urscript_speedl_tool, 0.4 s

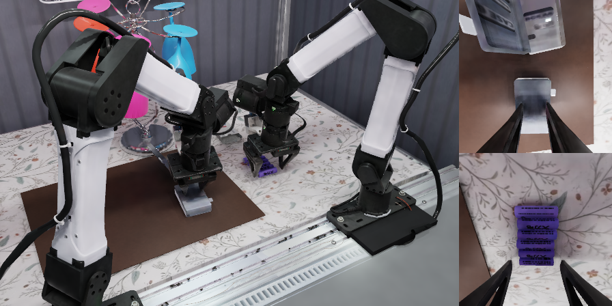R 91 600 879, -8 99 15, 90 0 44, 70. L -80 586 783, -11 95 29, 93 -1 36, 33. Camera 621, 0 54 84, 100 0 0

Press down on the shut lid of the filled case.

speedl(in_tool([-0.001, 0.001, 0.000, 0.00, 0.00, 0.00]), a=5) # right
rq_move(60) # right
speedl(in_tool([0.029, 0.008, -0.042, 0.00, 0.00, 0.01]), a=5) # left
rq_move(53) # left
